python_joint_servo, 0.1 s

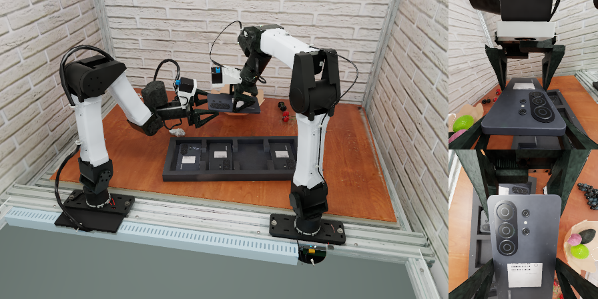R joints 31 99 100 -71 -18 -74, 308 -57 223, 11 43 -90, 93 26 24, 78. L joints -28 98 32 74 47 7, 293 7 211, 26 -96 9, -94 -27 -22, 78. Camera -601 -174 701, 80 13 -59, 16 -99 0
right.servo_j([0.539, 1.736, 1.749, -1.233, -0.317, -1.299])
right.gripper.move(0.078)
left.servo_j([-0.495, 1.715, 0.551, 1.293, 0.817, 0.127])
left.gripper.move(0.078)

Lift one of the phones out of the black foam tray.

right.gripper.move(0.042)
left.gripper.move(0.037)
